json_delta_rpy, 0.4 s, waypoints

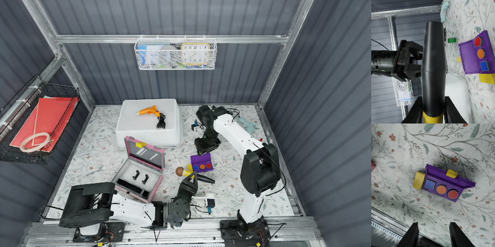R 292 -145 146, -6 17 -98, 48 -86 -18, 38. L 169 -94 159, 91 -41 -10, -4 15 -99, 24. Camera -133 -60 867, 64 0 -77, -2 -100 -1

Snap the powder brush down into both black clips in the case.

{"right": {"position": {"x": 43.5, "y": 4.6, "z": -45.3}, "rotation": {"roll": -9.0, "pitch": -5.8, "yaw": -18.6}}, "left": {"position": {"x": 2.7, "y": 11.0, "z": -9.2}, "rotation": {"roll": -16.7, "pitch": 16.3, "yaw": -2.2}, "grip": 0.00}}
